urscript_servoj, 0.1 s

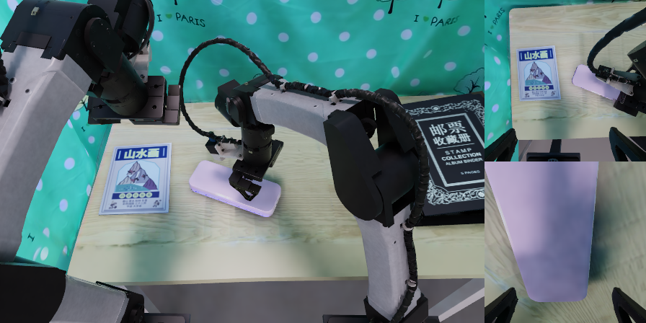R joints 37 116 91 -65 1 -29, 308 -5 61, 0 -1 -100, 91 -42 0, 93. L joints -15 79 98 -85 -8 -13, 275 179 291, 43 2 -90, 0 -100 -3, 93. Camera -132 -2 700, 61 4 -79, 2 -100 -4
servoj([0.6393, 2.0254, 1.5902, -1.1426, 0.0116, -0.5044]) # right
rq_move(0) # right
servoj([-0.2641, 1.3726, 1.7100, -1.4844, -0.1343, -0.2293]) # left
rq_move(0) # left

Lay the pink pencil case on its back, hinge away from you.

servoj([0.6558, 2.0571, 1.6233, -1.1637, 0.0057, -0.5261]) # right
